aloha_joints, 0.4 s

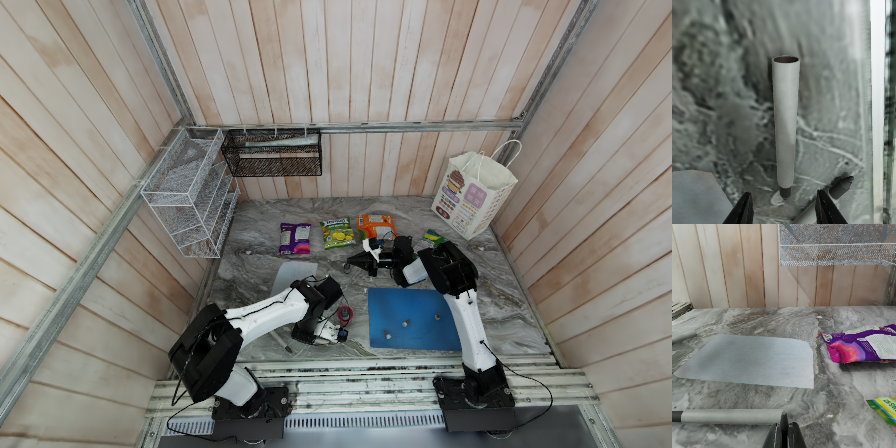R joints 20 140 68 71 -69 -1, 409 6 76, 3 100 -2, 100 -3 -2, 6. L joints -46 88 52 -57 -6 61, 172 154 57, 3 12 -99, -95 30 0, 37. Camera -117 61 905, 64 -1 -76, -3 -100 -2
[-0.809, 1.529, 0.900, -1.002, -0.109, 1.073, 0.39, 0.346, 2.452, 1.188, 1.240, -1.200, -0.009, 0.07]

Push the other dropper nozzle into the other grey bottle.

[-0.809, 1.529, 0.900, -1.002, -0.109, 1.073, 0.38, 0.350, 2.479, 1.193, 1.273, -1.190, -0.008, 0.00]
